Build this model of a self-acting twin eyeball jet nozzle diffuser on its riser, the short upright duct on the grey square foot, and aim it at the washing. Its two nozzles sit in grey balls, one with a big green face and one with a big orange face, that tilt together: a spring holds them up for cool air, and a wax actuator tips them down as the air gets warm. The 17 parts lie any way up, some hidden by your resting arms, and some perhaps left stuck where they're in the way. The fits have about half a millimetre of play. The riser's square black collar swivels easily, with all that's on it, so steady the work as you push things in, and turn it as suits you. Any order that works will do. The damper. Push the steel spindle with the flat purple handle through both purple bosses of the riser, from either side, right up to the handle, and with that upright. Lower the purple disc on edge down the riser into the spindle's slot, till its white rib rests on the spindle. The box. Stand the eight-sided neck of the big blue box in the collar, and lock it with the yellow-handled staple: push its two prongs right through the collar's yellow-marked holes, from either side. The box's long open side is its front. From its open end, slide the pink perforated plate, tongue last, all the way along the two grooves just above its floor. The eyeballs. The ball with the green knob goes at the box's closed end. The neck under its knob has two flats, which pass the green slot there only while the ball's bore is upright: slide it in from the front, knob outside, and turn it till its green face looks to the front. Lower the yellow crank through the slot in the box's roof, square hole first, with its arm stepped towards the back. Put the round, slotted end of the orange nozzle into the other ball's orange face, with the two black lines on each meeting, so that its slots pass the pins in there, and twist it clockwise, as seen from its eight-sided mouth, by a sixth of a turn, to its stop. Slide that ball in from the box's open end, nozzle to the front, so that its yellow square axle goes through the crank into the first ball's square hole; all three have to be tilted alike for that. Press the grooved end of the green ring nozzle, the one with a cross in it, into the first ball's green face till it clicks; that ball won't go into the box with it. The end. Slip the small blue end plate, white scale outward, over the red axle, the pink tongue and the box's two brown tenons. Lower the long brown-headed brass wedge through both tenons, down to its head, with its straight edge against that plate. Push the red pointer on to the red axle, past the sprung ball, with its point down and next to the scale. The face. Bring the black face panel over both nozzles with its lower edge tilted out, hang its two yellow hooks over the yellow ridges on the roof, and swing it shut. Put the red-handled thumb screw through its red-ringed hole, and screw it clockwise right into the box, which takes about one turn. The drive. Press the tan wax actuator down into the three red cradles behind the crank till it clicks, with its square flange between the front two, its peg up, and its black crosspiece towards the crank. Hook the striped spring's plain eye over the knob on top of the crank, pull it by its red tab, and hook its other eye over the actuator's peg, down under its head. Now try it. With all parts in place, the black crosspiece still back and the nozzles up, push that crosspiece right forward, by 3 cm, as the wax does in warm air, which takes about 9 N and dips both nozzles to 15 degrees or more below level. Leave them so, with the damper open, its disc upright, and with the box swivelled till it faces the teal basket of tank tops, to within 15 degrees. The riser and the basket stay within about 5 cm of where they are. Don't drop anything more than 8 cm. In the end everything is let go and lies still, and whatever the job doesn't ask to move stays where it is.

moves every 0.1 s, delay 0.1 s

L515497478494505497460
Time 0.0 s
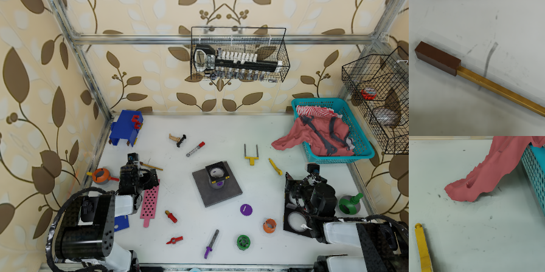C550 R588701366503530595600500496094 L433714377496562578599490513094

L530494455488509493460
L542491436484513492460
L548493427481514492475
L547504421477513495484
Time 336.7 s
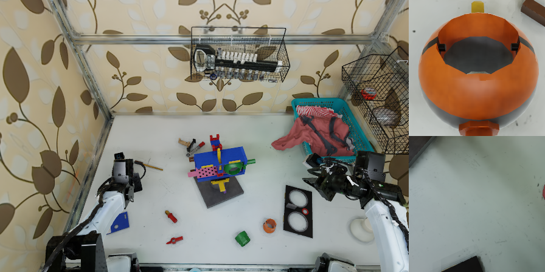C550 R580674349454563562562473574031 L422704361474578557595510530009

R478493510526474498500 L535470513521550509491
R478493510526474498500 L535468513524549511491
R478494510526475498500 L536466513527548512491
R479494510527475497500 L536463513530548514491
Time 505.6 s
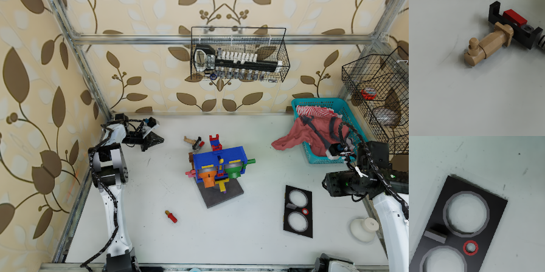C550 R595672339495588547599500511029 L450711418585546524530494405000

L499489501
L500496500
L500502500
L500505500
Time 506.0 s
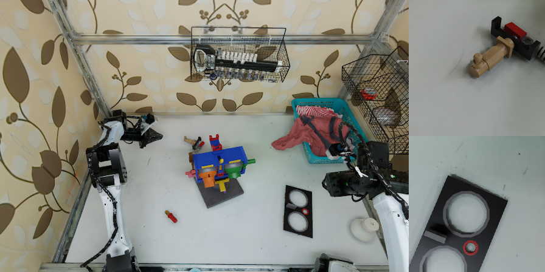C550 R595672339495588547599500511029 L450706418585546525530497405000

L500505500
L500505500
L500505500
L500504500
L500504500
L500504500
L500504500
L500504500
L500504500
L500504500
L500504500
L500504500
L511505503499501500531
L521507507499501500531
L522507508499501500521
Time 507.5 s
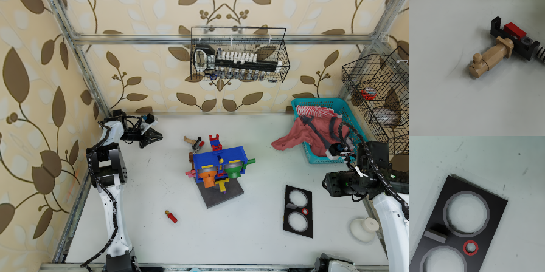C550 R595672339495588547599500511029 L450706419585546525530497405020

L522509507
L513510505
L504510504
L499511503497498501500
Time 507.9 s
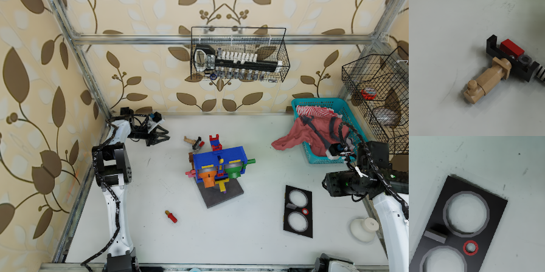C550 R595672339495588547599500511029 L457705420586545523527498404030

L498511502497499501500
L498510501
L499506500
hold
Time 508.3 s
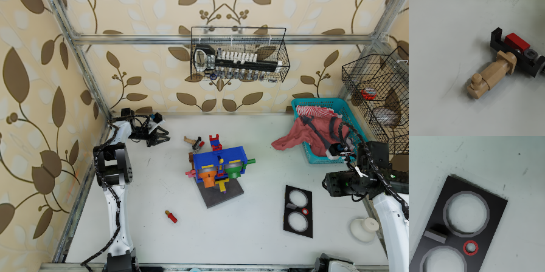C550 R595672339495588547599500511029 L457708421585546523528496404030

L500498499
L500498499
L500497499
L500497500
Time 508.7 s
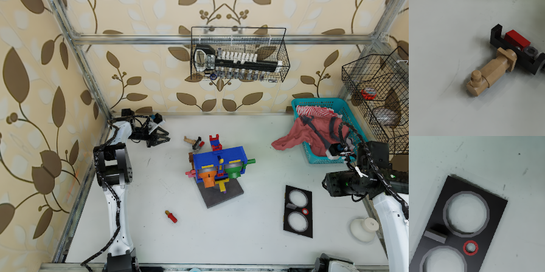C550 R595672339495588547599500511029 L457709421585547523528495404030

L500497500
L500497501
L500498500
hold
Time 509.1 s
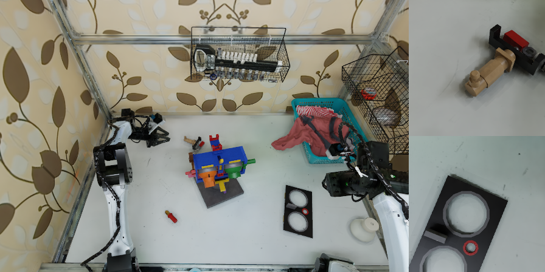C550 R595672339495588547599500511029 L457709421585547523528495404030

L508503503
L517506506502499500500
L525511508
L530513508
L531506511504500500500
L526503512505499500500
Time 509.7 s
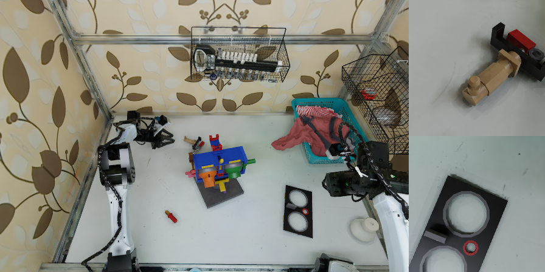C550 R595672339495588547599500511029 L463713422585547523529494404031

L518504510503499500500
L512503508
L507501506
L504502504
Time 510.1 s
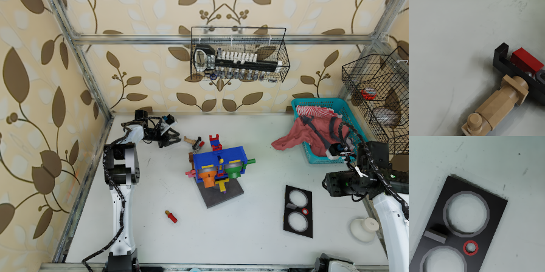C550 R595672339495588547599500511029 L469714424585547523529495404031

L503502503
L503502503
L503503502
L502502502
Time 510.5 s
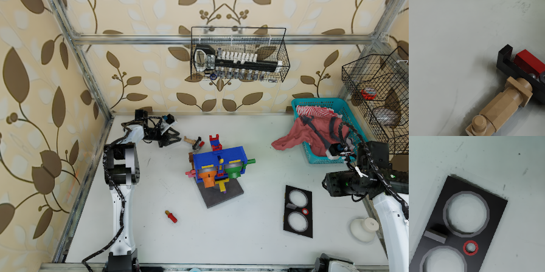C550 R595672339495588547599500511029 L469714424585546524529496404031

L502503502
L502503500
L502503499
L502504499
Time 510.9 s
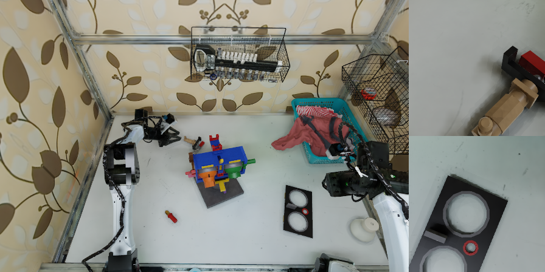C550 R595672339495588547599500511029 L469714425585546525530498405031

L501504498
L501504498
L500504498
L500504498
L500503498
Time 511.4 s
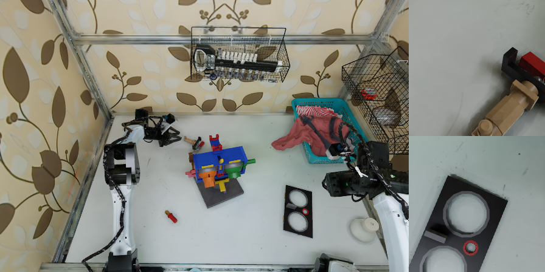C550 R595672339495588547599500511029 L469714425585546525530498404031

L500502499
hold
hold
hold
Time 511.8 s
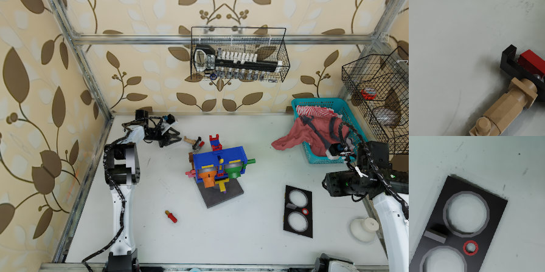C550 R595672339495588547599500511029 L469714425585546525530497405031

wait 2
L504501501
L508503501
L512505502
L514506503
L512507504
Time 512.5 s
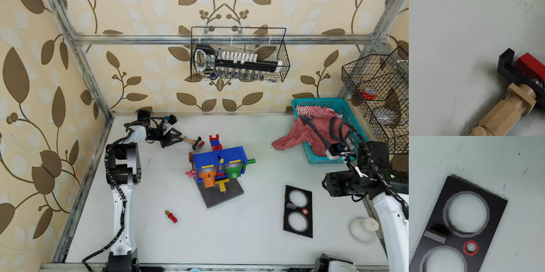C550 R595672339495588547599500511029 L472715425585547524529496404031

L509506505
L505504505
L503502505
L501501504
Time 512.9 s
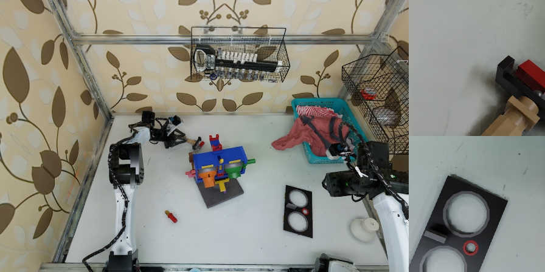C550 R595672339495588547599500511029 L475717425585547524529496404031

L500500503
L500500503
L500500502
hold
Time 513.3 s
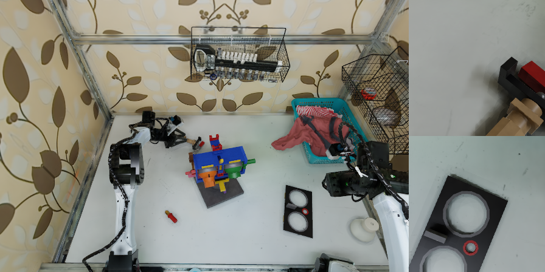C550 R595672339495588547599500511029 L475717426585547524529496404031

L500500501501499500469
L500500501501500500469
L500499501501500500488
L499501500499500501491
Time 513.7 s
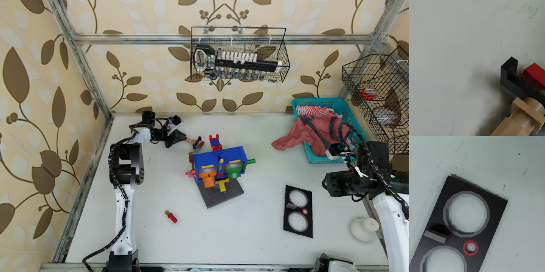C550 R595672339495588547599500511029 L475717426585546525529497404009

L500501500499500501491
L499500500499500501491
L499500500
hold
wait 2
